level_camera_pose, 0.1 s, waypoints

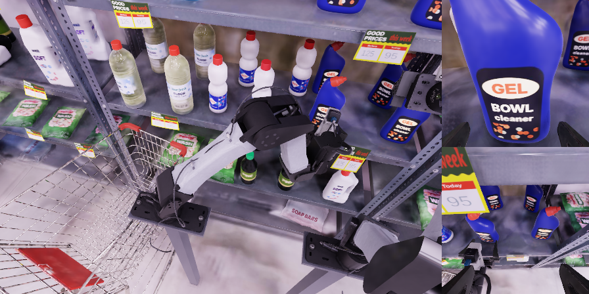R 421 360 431, 23 54 81, 96 0 -27, 92. L 329 620 583, 32 6 95, 94 7 -33, 91. Camera 672, 0 79 62, 100 0 0
R605590358523554581596500473092 L582655396532506595594507467091

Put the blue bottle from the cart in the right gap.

R605590358522553582596500473092 L580645387531502595595502469092
